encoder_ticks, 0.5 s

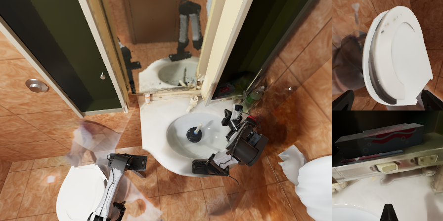R joints -38 88 17 45 -47 -14, 326 -323 96, 93 20 -30, 17 -98 -11, 0. L joints 168 187 76 43 44 -5, -281 409 -334, -9 74 -67, 32 66 68, 90. Camera -136 24 931, 46 2 -89, 7 -100 2
1612,3051,2237,2563,1516,1885,0,3962,4177,2911,2536,2551,1990,90

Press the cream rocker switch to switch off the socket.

1662,3294,2244,3021,1516,1987,0,3962,4177,2911,2536,2550,1990,90
